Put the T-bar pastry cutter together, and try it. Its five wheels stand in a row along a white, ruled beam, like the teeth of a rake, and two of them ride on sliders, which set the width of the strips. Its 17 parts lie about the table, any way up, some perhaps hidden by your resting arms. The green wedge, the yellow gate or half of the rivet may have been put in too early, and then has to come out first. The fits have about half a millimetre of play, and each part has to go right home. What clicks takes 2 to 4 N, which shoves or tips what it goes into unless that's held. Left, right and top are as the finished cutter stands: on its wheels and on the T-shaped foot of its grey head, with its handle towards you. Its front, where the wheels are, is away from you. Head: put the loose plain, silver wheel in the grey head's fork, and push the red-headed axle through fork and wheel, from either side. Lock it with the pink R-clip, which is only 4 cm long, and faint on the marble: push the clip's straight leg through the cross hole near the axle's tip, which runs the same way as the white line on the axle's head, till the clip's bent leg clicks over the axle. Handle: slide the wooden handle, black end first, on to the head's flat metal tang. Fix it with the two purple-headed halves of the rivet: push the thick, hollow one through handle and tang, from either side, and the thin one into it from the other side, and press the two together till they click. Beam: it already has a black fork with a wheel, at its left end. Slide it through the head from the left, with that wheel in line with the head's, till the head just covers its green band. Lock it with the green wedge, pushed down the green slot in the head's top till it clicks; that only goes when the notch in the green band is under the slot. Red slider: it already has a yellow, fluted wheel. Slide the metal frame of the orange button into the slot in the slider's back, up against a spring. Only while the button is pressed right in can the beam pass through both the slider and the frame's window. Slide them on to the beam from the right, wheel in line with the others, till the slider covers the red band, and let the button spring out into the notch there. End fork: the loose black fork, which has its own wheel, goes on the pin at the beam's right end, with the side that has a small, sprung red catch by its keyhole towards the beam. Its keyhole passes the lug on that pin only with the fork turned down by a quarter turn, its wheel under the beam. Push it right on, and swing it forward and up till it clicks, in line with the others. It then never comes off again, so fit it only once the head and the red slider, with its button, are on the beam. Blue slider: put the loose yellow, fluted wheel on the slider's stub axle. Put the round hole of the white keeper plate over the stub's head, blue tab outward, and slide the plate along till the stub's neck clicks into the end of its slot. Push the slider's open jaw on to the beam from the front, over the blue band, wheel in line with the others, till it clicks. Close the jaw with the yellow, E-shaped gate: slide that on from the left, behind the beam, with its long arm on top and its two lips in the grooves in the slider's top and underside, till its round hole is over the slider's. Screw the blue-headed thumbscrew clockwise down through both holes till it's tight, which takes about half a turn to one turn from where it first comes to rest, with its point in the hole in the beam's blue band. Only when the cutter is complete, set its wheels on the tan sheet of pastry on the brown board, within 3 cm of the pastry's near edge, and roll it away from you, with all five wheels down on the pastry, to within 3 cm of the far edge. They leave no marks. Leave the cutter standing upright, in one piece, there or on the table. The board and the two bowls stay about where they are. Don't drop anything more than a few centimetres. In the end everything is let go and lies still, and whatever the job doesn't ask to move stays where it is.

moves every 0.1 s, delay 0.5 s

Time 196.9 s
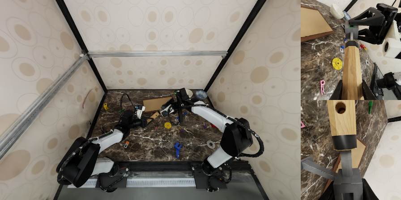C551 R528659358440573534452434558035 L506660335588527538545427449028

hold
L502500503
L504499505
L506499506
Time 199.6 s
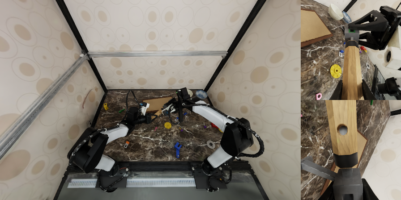C551 R532659361445574538452435559035 L513661340589528537545427449027

R486497490498495504490 L502497503
R486497490497495504490 L502497503
R486497490498495504490 L502497503
R486497490498495504490 L504497505501500500490
R486497490498495504490 L506498506
R486497490497495504490 L507498507
R484497488497494504490 L508498507
R483497487497493505490 L508498507
R481496486497493506490 L508498508
R480496486496493506490 L508498508
R487497490497495505490 L505500506501500500490
R488496490497495505490 L504500503
R487496490497495505490 L503500503
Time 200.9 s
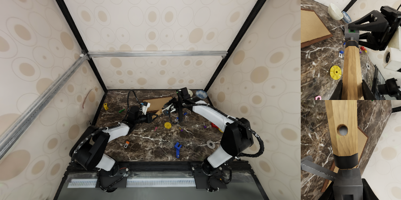C551 R534660362447575540452435559035 L514661342589528536544427448027

R485496489497494505490 L502499502
R485496489497494505490 L502499501
R485496488497494505490 L502499501
R485496488497494505490 L502499501
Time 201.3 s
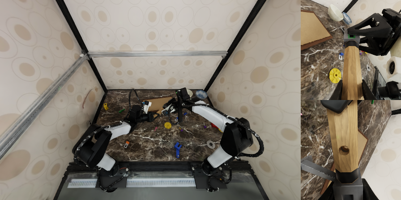C551 R532660361446575539452435558035 L516661344589528537545427449028

R485496489497494505490 L502499501
R485496488497494505490 L502499501
R485496488497494505490 L502499501
R485496488497494505490 L502499501
R485496488497494505490 L502499501
R485496489497494505490 L502499501
R485496488497494505490 L502499501
R485496488497494505490 L500498499
R485496489497494505490 L498497497500499501490
R485496488497494505490 L497496495500498502490
R485496488497494505490 L495495493499497503490
R485496489497494505490 L493494492499497503490
R486496489497495505490 L492495491499497503490
R488497490497495504490 L493496493
R489497491498496503490 L494498494
R490498492498497502490 L495498495
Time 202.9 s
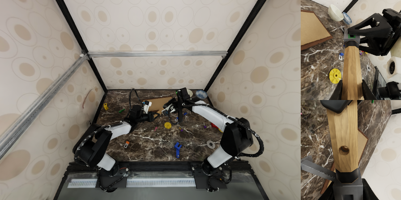C551 R532660361446575538452435558035 L516660343588529538546427450028

R491498493498497502490 L496499495
R491498493498497502490 L496499496
R491498493498497502490 L496499496
R491498493498497502490 L496499496
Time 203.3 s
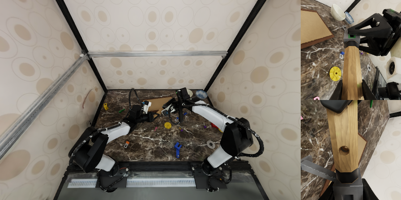C551 R531659360443574537452434558035 L516659342587531539548427452028

R491498493498497502490 L496499496
R491498493498497502490 L496499496
R492498493498497502490 L496499496
R494500494498498502490 L498500497
R495500495498498502490 L499501498
R496501495498498502490
R496501495498498502490
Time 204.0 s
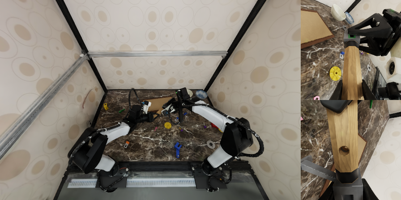C551 R530659360443574536452434558035 L515659342586532540549427452028

R496501496498498502490
R496500495498498502490
R496501495498498502490
R496500496498498502490
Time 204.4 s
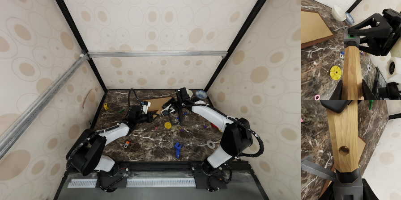C551 R530659359443574536451434558035 L514659341586532540549428452028

R496500496498498502490
R496500496499498502490
R497499497
R497498497
R496498497499498502514
R496498497499498502511
R497499497499498502510
R499500498
R499500498
R499500498
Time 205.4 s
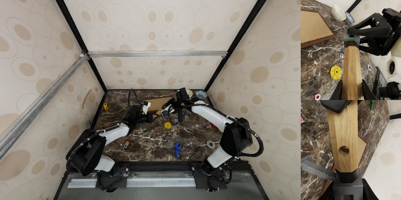C551 R530659359443574535451435558035 L514659341586532540549428452028

R499500498
R499500498
R499500498
R499500498
R499500498
R499500498
R499500498
R499500498
R499500498
R499500498
R499500498
R499500498
R499500498
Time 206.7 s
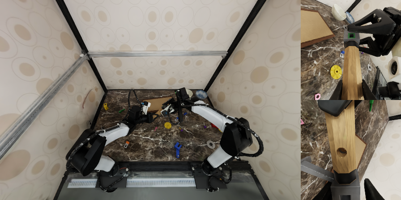C551 R529659359442574535452434558046 L514659341586532540549428452028

R503496497
R507492495
R517482490499502500500
R527473485499504500500
R535472482497512500494
R541476482496519500494
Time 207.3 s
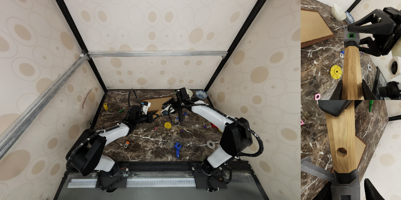C551 R529659359441573534452434558046 L514659341586532540549428452028

R548494489493528496500 L500503499
R552511494490533493500 L500503499
R552518499489536492500 L500502499
R553519502491538491500 L500502499
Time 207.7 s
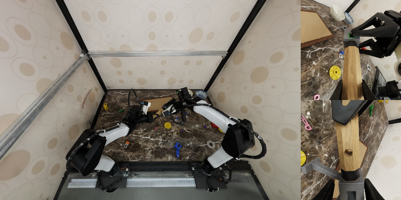C551 R530653352436571528453435560043 L514658342586531541549428451028

R554517504492539491500 L500503498
R553517505493540490500 L500503498
R553517506493540490500 L500503498
R552519506492540490500 L500503498
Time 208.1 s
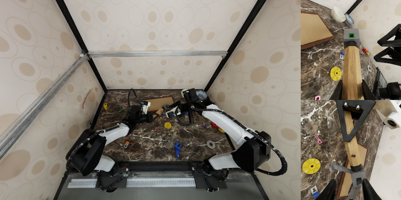C551 R535650342435571527467441574041 L514658342586531541549428451028

R552520505492539490500 L500503499
R552521505492539490500 L500502499
R552521504493539489500 L500503498
R552521504493539489500 L501502498
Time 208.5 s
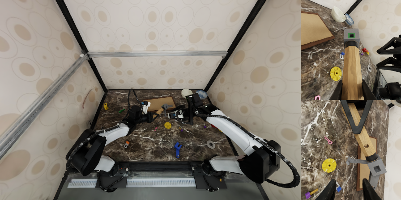C551 R541653337441575531486453587041 L514658342586531541549428451028

R551521504493539489500 L500502498
R550522503493539489500 L500502499
R550523503493539489500 L500503499
R550524503494539489500 L500502499
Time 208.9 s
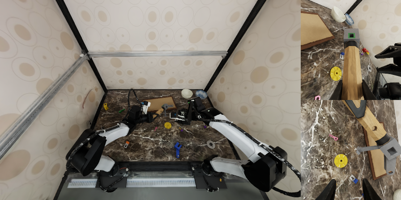C551 R547657332448579531508468594041 L514658342586531541549428451028

R550524503494538489500 L500502499
R550524503494538488500 L500503499
R549525504494538488500 L500503498
R549526504494537488500 L501503498
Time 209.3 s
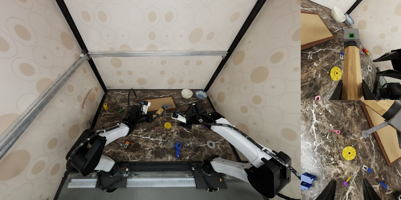C551 R552663328455584530531483593041 L514658342586531541549428451028

R548529504494537488500 L500503498
R548530504495536488500 L500502499
R543531508497532487500 L500502499
R539529513500527487500 L500503499
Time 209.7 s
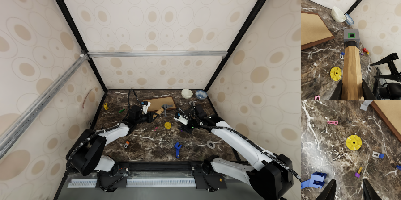C551 R557669323462588527554497584041 L514658342586531541549428451028

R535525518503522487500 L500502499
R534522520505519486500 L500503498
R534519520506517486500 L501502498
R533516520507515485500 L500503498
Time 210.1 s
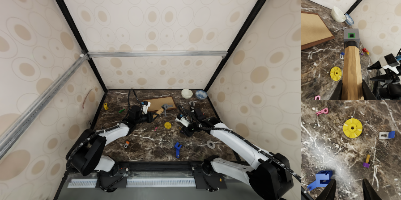C551 R561678318468592521572510568041 L514658342586531541549428451028

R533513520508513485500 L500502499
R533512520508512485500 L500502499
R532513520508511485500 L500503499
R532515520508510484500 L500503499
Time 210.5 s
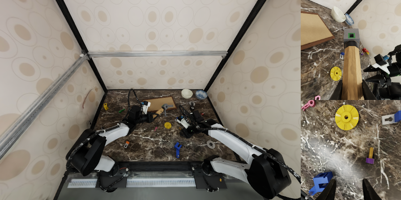C551 R562684318469593518579515559041 L514658342586531541549428451028

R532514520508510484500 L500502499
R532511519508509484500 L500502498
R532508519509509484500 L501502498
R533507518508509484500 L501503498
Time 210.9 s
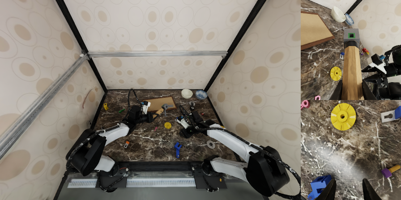C551 R562686319469593519581515556041 L514658342586531541549428451028

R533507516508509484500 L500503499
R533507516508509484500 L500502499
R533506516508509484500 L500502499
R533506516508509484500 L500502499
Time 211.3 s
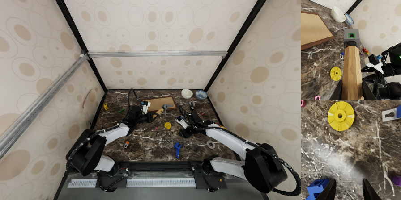C551 R562688319469593519581516556041 L514658342586531541549428451028

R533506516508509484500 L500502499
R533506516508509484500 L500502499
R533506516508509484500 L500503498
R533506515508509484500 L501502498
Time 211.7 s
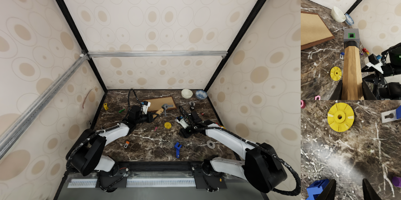C551 R562688320469593519582515556041 L514658342586531541549428451028

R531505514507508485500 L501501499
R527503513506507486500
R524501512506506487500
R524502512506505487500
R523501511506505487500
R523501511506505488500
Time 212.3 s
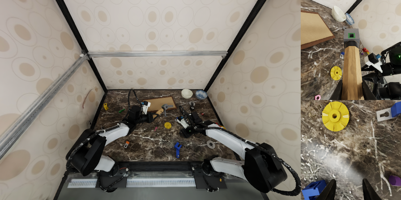C551 R564689320472594521583513554041 L514659342586531541549428451028

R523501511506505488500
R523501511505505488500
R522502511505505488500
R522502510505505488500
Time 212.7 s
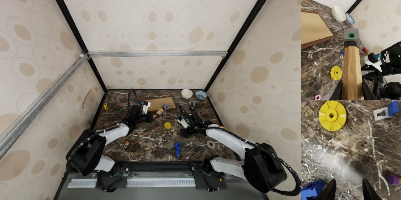C551 R564689321473594522584512554041 L514659342586531541549428451028

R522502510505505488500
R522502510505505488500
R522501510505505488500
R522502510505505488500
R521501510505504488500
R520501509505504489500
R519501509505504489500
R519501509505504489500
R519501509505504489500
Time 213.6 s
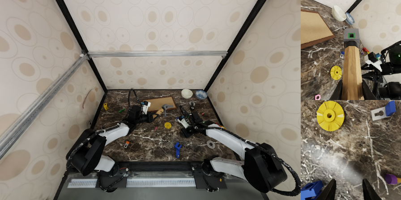C551 R565689321474594522584511553041 L514659341586532540549428451028

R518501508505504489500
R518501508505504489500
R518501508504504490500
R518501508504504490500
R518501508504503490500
